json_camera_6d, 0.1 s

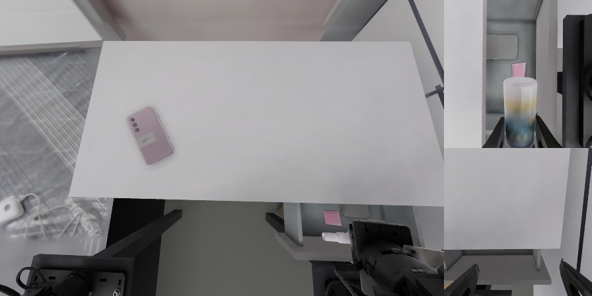R 449 71 260, 1 1 100, 100 3 -1, 88. L 275 179 302, 46 20 87, -2 98 -21, 32. Camera 553, -1 -21 -98
{"right": {"position": [0.449, 0.071, 0.260], "rotation": [0.035, -0.999, 0.008, 0.999, 0.035, -0.007], "gripper": 0.088}, "left": {"position": [0.275, 0.179, 0.302], "rotation": [0.888, -0.082, -0.452, -0.018, 0.977, -0.213], "gripper": 0.032}}

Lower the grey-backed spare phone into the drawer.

{"right": {"position": [0.450, 0.068, 0.258], "rotation": [0.030, -0.999, 0.013, 1.000, 0.030, -0.010], "gripper": 0.088}, "left": {"position": [0.275, 0.178, 0.302], "rotation": [0.889, -0.074, -0.451, -0.026, 0.977, -0.210], "gripper": 0.000}}
